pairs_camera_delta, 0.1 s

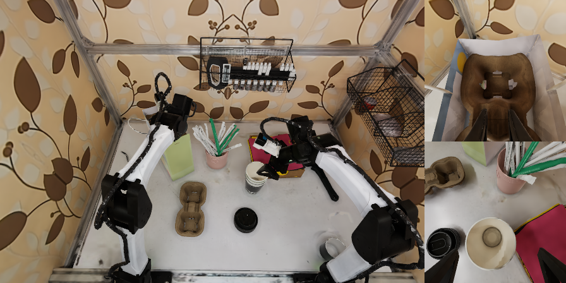R 189 74 816, -57 27 78, 41 -72 56, 94. L -183 -69 868, -42 -10 90, 85 -39 35, 24. Camera 887, 0 -62 -78

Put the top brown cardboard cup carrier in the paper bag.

R: position x=-8 y=+7 z=-1 rotation rx=-2.0 ry=-2.2 rz=-2.2 | L: position x=+0 y=-4 z=-6 rotation rx=+1.6 ry=+0.4 rz=-0.3 grip=-3
